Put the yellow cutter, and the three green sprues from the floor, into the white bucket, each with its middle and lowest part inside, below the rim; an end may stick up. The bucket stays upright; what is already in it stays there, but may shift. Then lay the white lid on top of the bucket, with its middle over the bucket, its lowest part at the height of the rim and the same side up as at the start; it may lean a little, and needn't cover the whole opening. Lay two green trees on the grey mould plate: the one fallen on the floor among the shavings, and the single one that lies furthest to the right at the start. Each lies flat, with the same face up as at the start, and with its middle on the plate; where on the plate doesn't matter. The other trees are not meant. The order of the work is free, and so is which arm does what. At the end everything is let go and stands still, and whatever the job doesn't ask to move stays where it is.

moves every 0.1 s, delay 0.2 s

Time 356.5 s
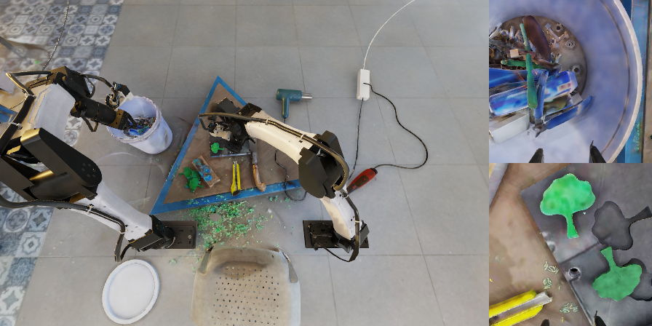C571 R493670323476597504542506591027 L396648335519595524593491463028

R585482489502532496500 L532544433500505486500
R584479490503532497500 L524561454502504489500
R583478491505532497500 L519569467502503492500
R583481490505531497500 L514570478503503494500
R582484488504529496500 L513574480501502493500
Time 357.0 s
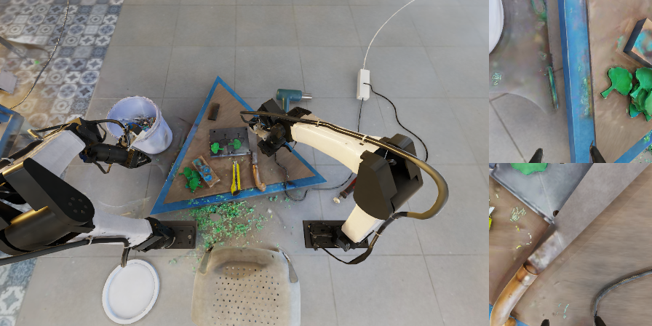C571 R528665317484598509575506566027 L408665306536591519588474460028

R569488489504524496500 L505562489504502497500
R557492490503520496500 L498546500509501500500
R534495492503512497500 L497521505508501501500
R519496494503506497500 L500506501504501498500
R509496495503502497500 L502498500503501498500
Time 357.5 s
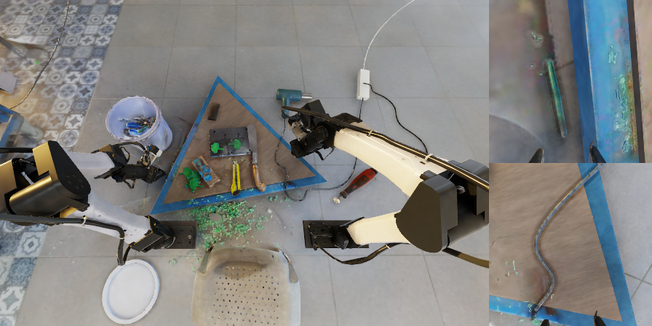C571 R555661314490598514593504537027 L410693302536590524587477457028

R508495496503501497500 L501497501503500498500
R508495497503501498500 L501497501503500498500
R507495497503501498500 L501497501503500498500
R506495498503501498500 L500497501
R504498499 L500497501
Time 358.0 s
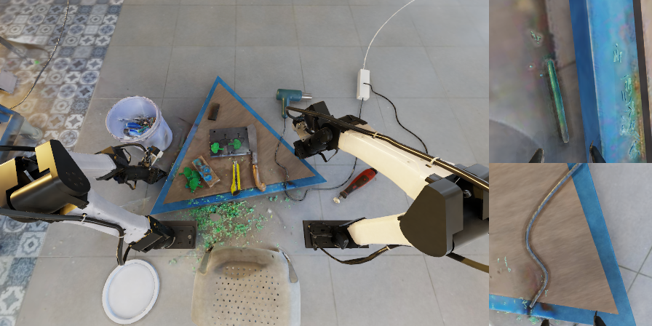C571 R557661312491598515594503534027 L410694302537590525587476456028

R503500500 L500498501
L500498501
L499498501
L498498501
L498498501
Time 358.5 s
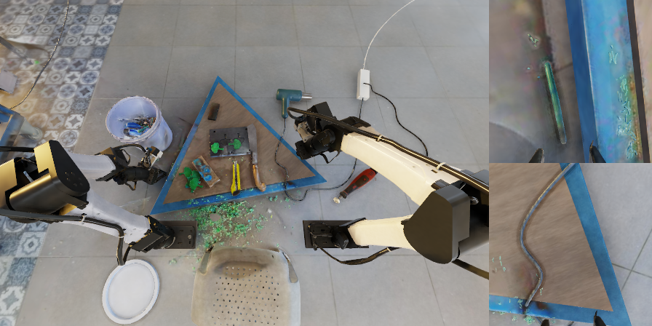C571 R559660312493598517594501533027 L410694302538589526586476456028

L499498501
L499498502
L499498501
L499498501
L499498501
L499499501
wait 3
L505512501497501499491
L510525500495501497491
L508530506497501498495
L507529510498501499500
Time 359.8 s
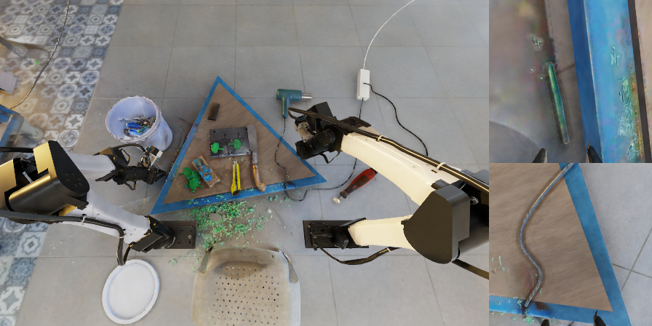C571 R559660312493598517594501533027 L410695302538589527586477455022

L503520513
L502516512500500500500
L503513507
L504510503
L505508502497500499500
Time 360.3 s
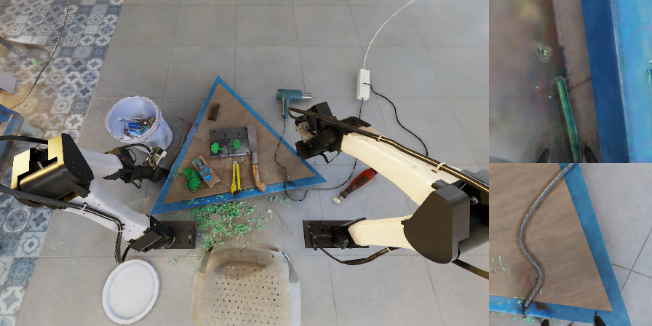C571 R559660312493598517594501533027 L410702305537588528586478454020

L504508502
L504508502
L503508501
L503507500
L502505500
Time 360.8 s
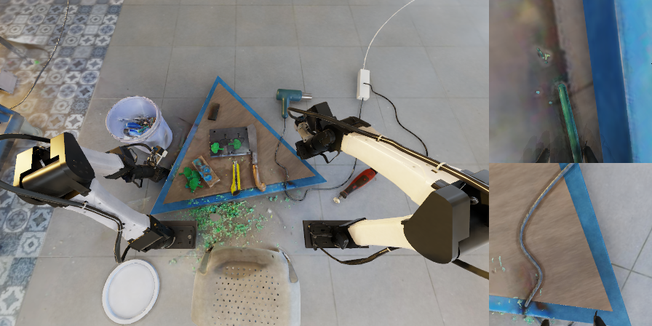C571 R559660312493598517594501533027 L411703306538588528586478454020

L502505498
L501505497
L501504497
L501505497
L501504497498501500481
L501504497498501500481
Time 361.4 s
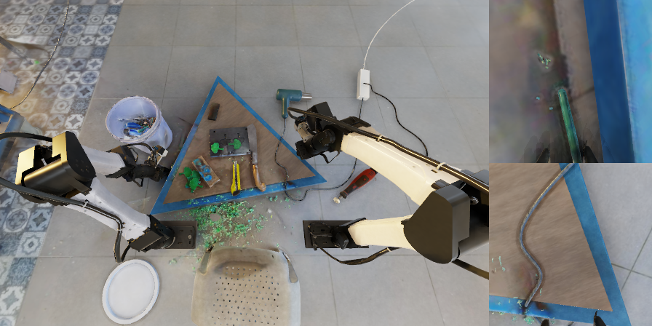C571 R559660312493598517594501533027 L411703307538588528586477455019

L500503497
L500503498
L494491499501501503500
L489479500504501505496
L484454503505497506496
L480430507506494508496
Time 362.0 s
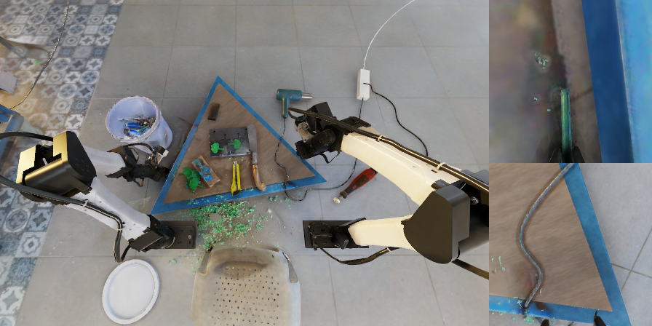C571 R559660312493598517594501533027 L411703307538588527586477455005

L481414509505491507496
L483411510502489505496
L484410511500486504496
L486410512499485504496
L483414516495477505496
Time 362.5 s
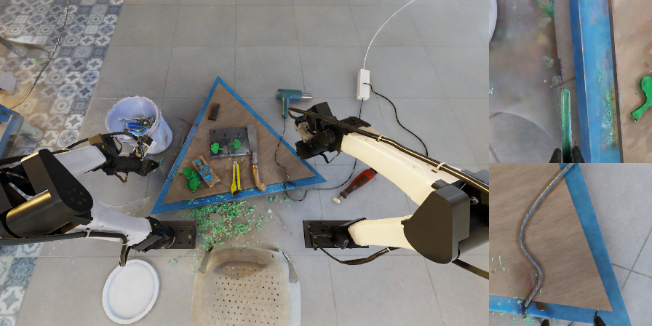C571 R559660312493598517594501533027 L408677307533591526589479460005

L481418521491470506496
L478434535487459507496
L474449545485450508496
L470479553484443508496
L468498555485438510496
